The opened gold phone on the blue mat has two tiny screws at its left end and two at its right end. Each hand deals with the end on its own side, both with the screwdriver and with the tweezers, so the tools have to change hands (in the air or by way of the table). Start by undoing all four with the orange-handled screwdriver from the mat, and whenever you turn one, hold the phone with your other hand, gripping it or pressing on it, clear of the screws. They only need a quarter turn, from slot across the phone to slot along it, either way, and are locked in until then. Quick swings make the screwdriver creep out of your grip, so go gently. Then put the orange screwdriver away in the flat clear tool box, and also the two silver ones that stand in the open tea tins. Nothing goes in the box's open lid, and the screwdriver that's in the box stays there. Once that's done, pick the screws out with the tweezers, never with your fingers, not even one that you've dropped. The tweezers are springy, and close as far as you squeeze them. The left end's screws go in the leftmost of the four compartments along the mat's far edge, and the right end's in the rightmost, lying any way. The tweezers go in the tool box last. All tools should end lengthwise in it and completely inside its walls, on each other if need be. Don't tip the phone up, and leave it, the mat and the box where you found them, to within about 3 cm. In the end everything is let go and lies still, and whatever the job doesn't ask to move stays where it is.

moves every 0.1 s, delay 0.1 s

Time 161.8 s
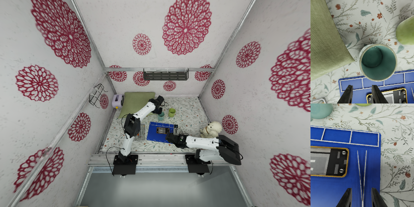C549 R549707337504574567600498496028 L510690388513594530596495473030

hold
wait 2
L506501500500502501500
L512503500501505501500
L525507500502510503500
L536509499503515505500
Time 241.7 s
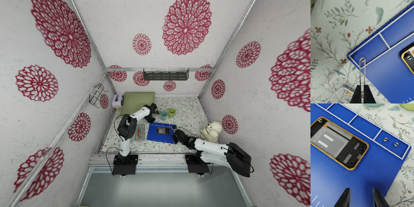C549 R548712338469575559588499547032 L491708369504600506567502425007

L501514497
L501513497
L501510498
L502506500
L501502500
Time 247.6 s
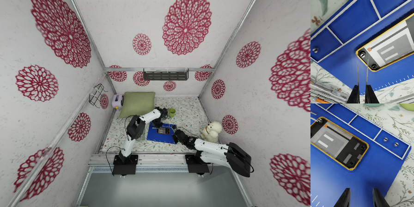C549 R548712338469575559588499547032 L506708354492599491572500431013

L501506501
L501505500
L500505500
L500505500
L500505499
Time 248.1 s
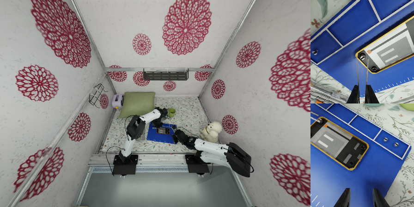C549 R548712338469575559588499547032 L506708354492599491572500431013

L500503499
hold
hold
hold
hold
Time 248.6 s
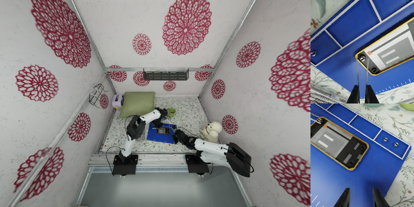C549 R548712338469575559588499547032 L506710354492599491572500431013

hold
L500500500500500500494
L500500500500500500494
hold
hold
hold
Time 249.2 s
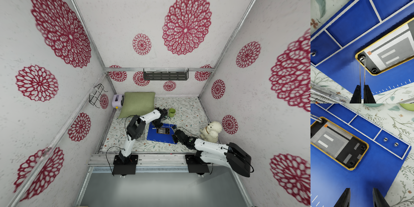C549 R548712338469575559588499547032 L506710354492599491572500431007

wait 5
L500498500
L500497500
L500494500
L500491500
L500489500
L500488500
L500489501
L500490500
L500491501
L500491501
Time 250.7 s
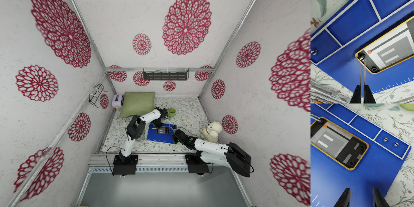C549 R548712338469575559588499547032 L506709354492599491572500431007

L501491501
L501493501
L501495501
L500497500
L500498500
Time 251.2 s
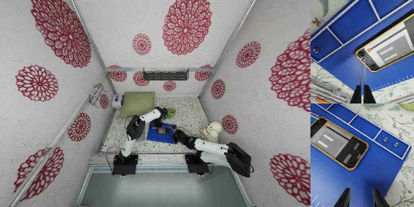C549 R548712338469575559588499547032 L506707354492599491572500431007

L501498501
L501498501
L501498501
L501498501
L501498501
L501498501
L501498501
L501498501
L501498501
L501498501
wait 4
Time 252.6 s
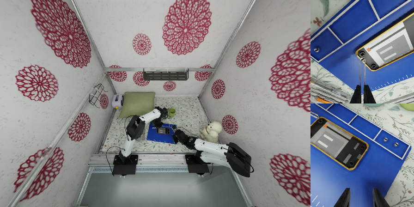C549 R548712338469575559588499547032 L506707354492599491572500431007

hold
L499498501
L499496502501500499500
L492496510503500497500
L485495518505501495500
L479501524506501494500
L476507525506501495500
L480512521505502495500
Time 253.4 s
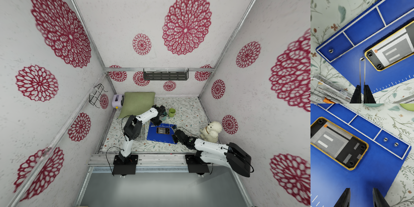C549 R548712338469575559588499547032 L502703360499600498574499432007

L486513517504503496500
L492510511503503497500
L494510509503503498500
L494511507502502498500
L493513506
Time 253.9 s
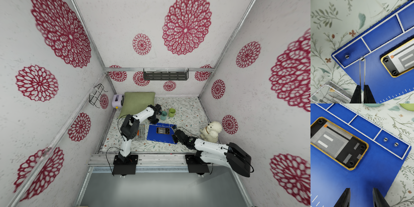C549 R548712338469575559588499547032 L499706365503600503573500431007

L492513506501501499500
L493513505
L495514502
L496514501
L496513499
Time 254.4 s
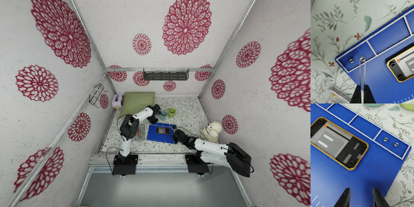C549 R548712338469575559588499547032 L497708367504600505573500431007

L496512498
L496510499
L496509499
L495509498
L495509498
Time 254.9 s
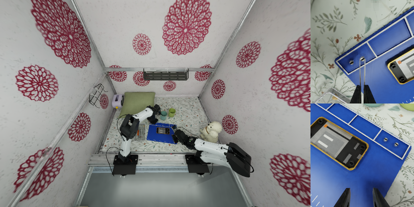C549 R548712338469575559588499547032 L497709367505600505572500431007

L496508498
L498506499
L499504499
L500504499
L500504498
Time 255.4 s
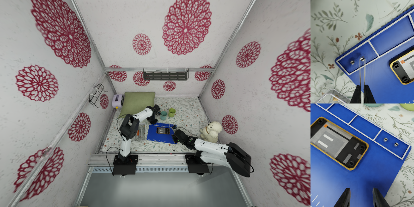C549 R548712338469575559588499547032 L496710367504600505572500431007

L500503499
L500503499
L500503499
L500503499
L499503499
L499503499
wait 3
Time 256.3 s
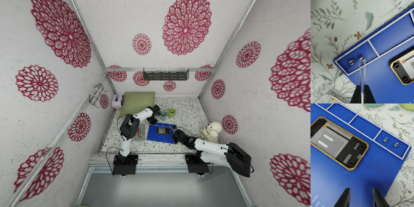C549 R548712338469575559588499547032 L496711367504600504572500430007

hold
hold
L500500501500500499507
L500500500500500499507
L500499500
L501499500
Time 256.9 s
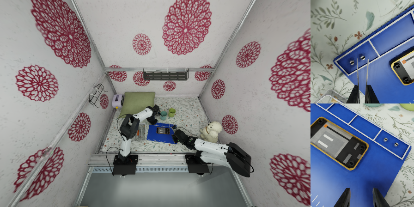C549 R548712338469575559588499547032 L496711367504600504572499431014

L501498500
L501498501
L501498501
L501498501
L501497501
L501496501
L500490500502499500500
L499484500503498500500
L495480498506494498500
L491476496510490497500
L486474495515485495500
L485476497519482494500
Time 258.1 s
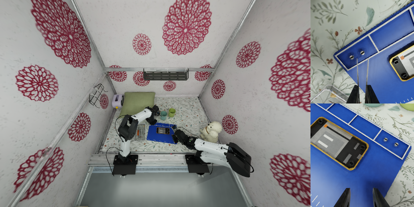C549 R548712338469575559588499547032 L494709364506600506575500434014

L484481500521480493500
L485485502521479493500
L485487504522479493500
L485487505523479492500
L484487505524478492500
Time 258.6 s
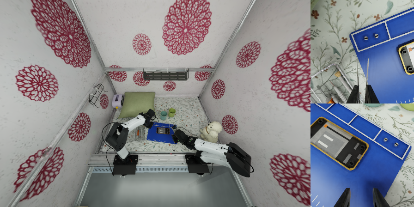C549 R548712338469575559588499547032 L485706359508596528588506454014

L484486505524478492500
L485485506524478492500
L485485506524478492500
L483486505524478492500
L483486504524479492500
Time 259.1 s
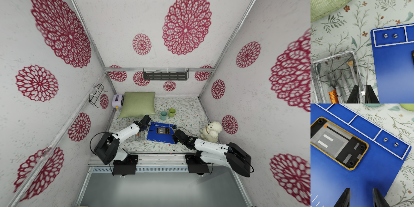C549 R548712338469575559588499547032 L478705355506588547596508474014

L487486507520483493500
L490487508518485494500
L492488509516487494500
L491490505514488495500
L491490504513489495500
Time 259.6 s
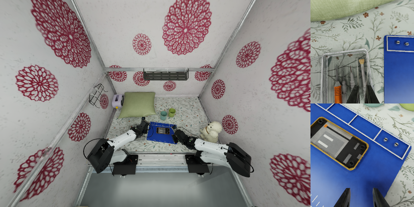C549 R548712338469575559588499547032 L473706354501579561599505491014

L493489505512491496500
L493490505512491496500
L492491504512491496500
L494491504511492497500
L496490505509494497500
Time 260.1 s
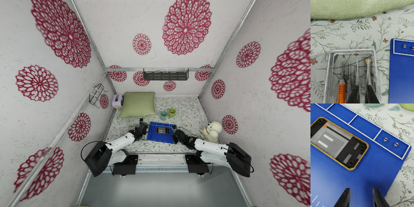C549 R548712338469575559588499547032 L470706353498575566600503499014

L499489506508496497500
L499490506507496498500
L498491505506496498500
L498491505506497499500
L499492504505498499500
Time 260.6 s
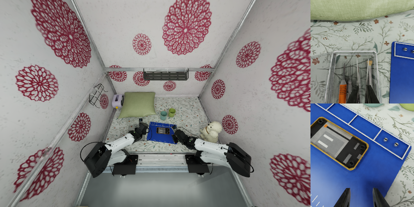C549 R548712338469575559588499547032 L469705354497572569600502502014

L500495503504499499500
L500498501
hold
hold
hold
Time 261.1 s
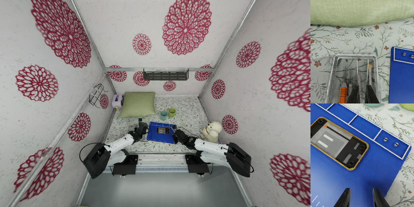C549 R548712338469575559588499547032 L469703354497569572600501504014

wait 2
L501504500
L501508500
L501515499
L501520499
L502520500499501501500
L502513502
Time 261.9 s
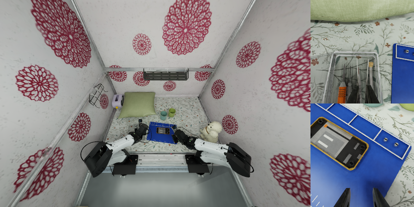C549 R548712338469575559588499547032 L469708354497570572600501503014

L503508503
L503508503
L502511501
L501512500
L500510500
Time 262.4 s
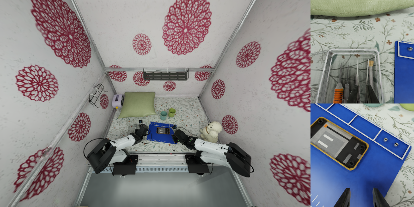C549 R548712338469575559588499547032 L469711354498569572600501503014

L500508501
L500508501
L500507501
L500506500
L500504500
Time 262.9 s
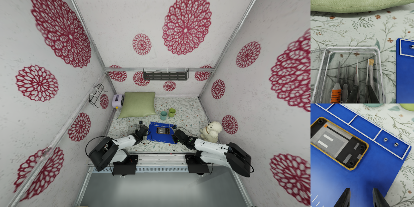C549 R548712338469575559588499547032 L469714354498569572600500502014

L499504500
L499504500
L499504499
L498504499
L499502500
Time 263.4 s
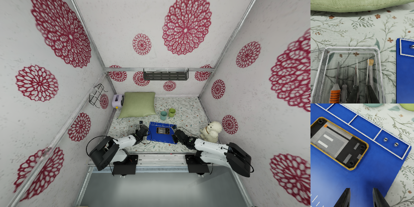C549 R548712338469575559588499547032 L470714354498569572600501502014

hold
hold
hold
hold
L499500500500501500508
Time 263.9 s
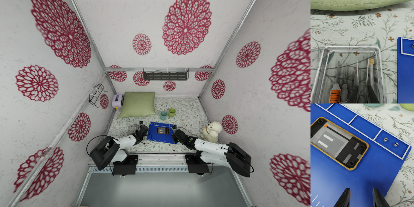C549 R548712338469575559588499547032 L469715354498570572600501502014

L500500500500501500508
L500500500500501499505
hold
hold
hold
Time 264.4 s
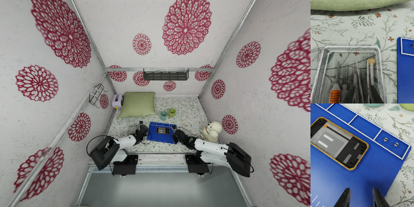C549 R548712338469575559588499547032 L469715354498569572600501502021

hold
hold
L501497500
L501496500
L500489499
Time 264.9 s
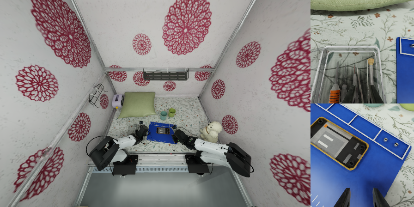C549 R548712338469575559588499547032 L470714354499569572600500501021

L500483499
L500471499
L501461500498500501500
L498458492492500502513
L495461482486500503513
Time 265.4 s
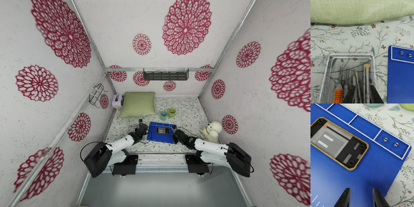C549 R548712338469575559588499547032 L471704355501568574600498501025

L490470468477500503524
L486479458471499504518
L484484452468499504526
L483485450467499504517
L485490456471499503515
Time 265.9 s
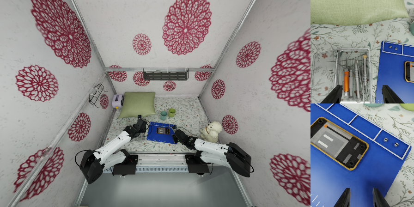C549 R548712338469575559588499547032 L470688347502581558600497500063

L487494462476499503507
L490502472482499503500
L493503480488499503500
L496502489493498502500
L498499494496498501500
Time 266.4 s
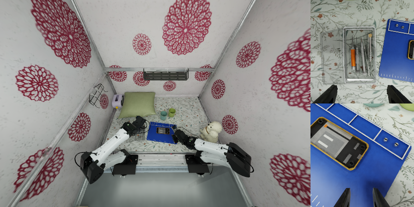C549 R548712338469575559588499547032 L466685338500591540600500500074

L499498496497498501500
L500498497497498501500
L500498498
hold
hold
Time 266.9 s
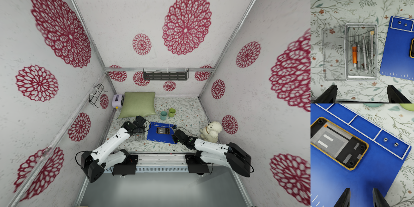C549 R548712338469575559588499547032 L466685337499593537600501502074

hold
hold
hold
hold
hold
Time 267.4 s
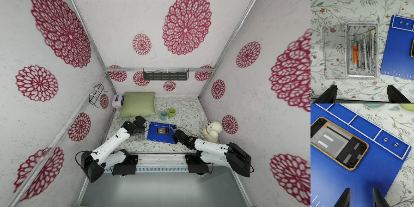C549 R548712338469575559588499547032 L466685337498593537600501503074

hold
hold
hold
hold
hold
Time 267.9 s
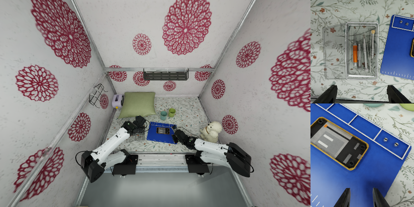C549 R548712338469575559588499547032 L466685337498593537600501503074

hold
hold
hold
hold
hold
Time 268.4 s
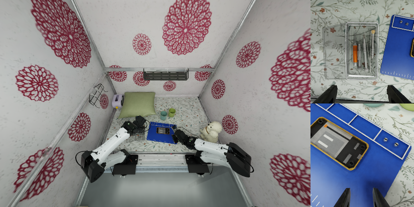C549 R548712338469575559588499547032 L466685337498593537600501503074

done
